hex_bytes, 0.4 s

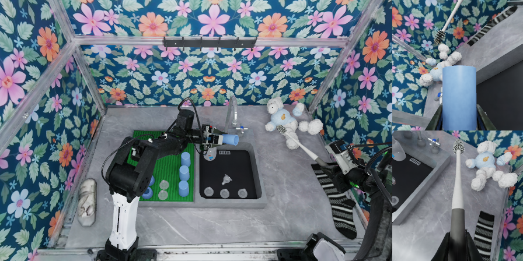R 439 612 351, -21 67 72, 87 -21 44, 19. L 120 687 522, 97 24 8, -9 64 -76, 38. Camera 856, 1 77 63, 100 -1 0

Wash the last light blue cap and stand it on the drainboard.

7FF8087FA800800800FFF800800800800800800B5E
